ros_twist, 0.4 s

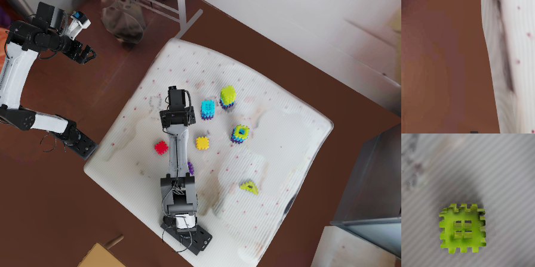R 314 -28 143, 27 32 -91, 73 -68 -2, 81. L 274 352 315, 48 0 -87, 0 -100 0, 94. Camera 30 -353 1234, 25 18 -95, 60 -80 0

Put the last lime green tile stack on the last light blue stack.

right_twist: {linear: {x: 0.000, y: 0.008, z: -0.063}, angular: {x: -0.03, y: 0.03, z: 0.04}}
right_gripper: {position: 0.082}
left_twist: {linear: {x: 0.000, y: 0.000, z: 0.000}, angular: {x: 0.00, y: 0.00, z: 0.00}}
left_gripper: {position: 0.095}
